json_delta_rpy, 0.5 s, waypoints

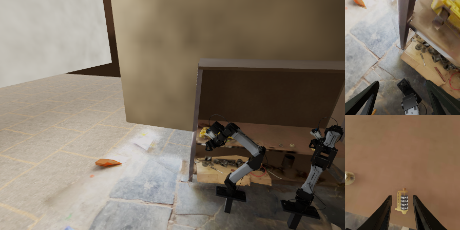R 373 -360 464, 59 17 -79, 32 -95 4, 43. L 90 393 496, 32 39 -86, 76 -65 -2, 92. Camera -971 384 1232, 87 25 -42, 28 -96 0

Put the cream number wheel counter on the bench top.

{"right": {"position": {"x": 0.5, "y": 2.2, "z": -3.3}, "rotation": {"roll": 0.2, "pitch": 0.6, "yaw": 0.1}}, "left": {"position": {"x": 0.2, "y": -0.1, "z": 0.2}, "rotation": {"roll": 0.0, "pitch": 0.0, "yaw": -0.1}}}
